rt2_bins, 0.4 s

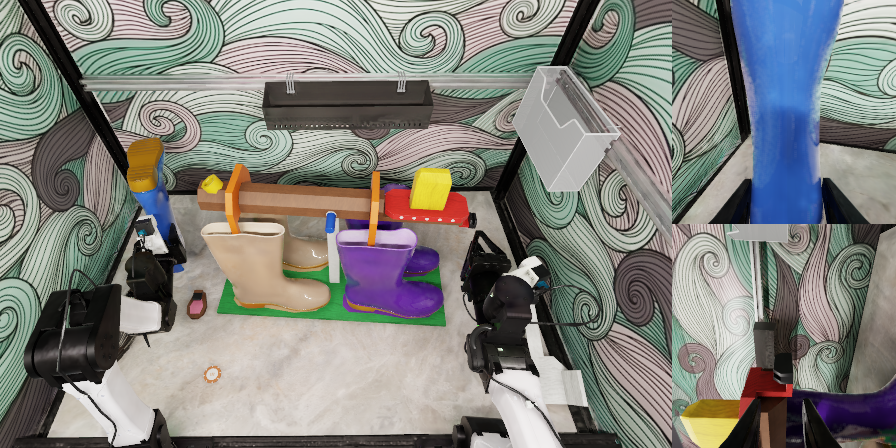R 333 -328 281, 100 -7 0, 0 0 -100, 31. L 460 378 168, 97 25 -1, 25 -97 -1, 50. Camera -127 -56 888, 64 1 -77, 0 -100 -1

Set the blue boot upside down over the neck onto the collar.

0 128 128 128 128 128 128 167 128 128 128 128 128 129 148
